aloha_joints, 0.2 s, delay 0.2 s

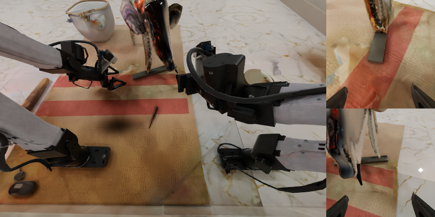R joints 51 69 26 15 31 15, 282 -94 156, 88 27 -39, 29 -96 0, 91. L joints 8 102 45 -5 48 51, 363 227 54, 41 -69 -60, -84 -54 4, 90. Camera -30 0 454, 48 1 -88, 1 -100 -1
[0.131, 1.787, 0.792, -0.090, 0.837, 0.894, 0.99, 0.888, 1.207, 0.461, 0.260, 0.550, 0.270, 0.99]

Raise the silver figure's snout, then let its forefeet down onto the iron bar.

[0.153, 1.753, 0.774, -0.095, 0.958, 0.956, 0.99, 0.866, 1.174, 0.440, 0.249, 0.490, 0.234, 1.00]
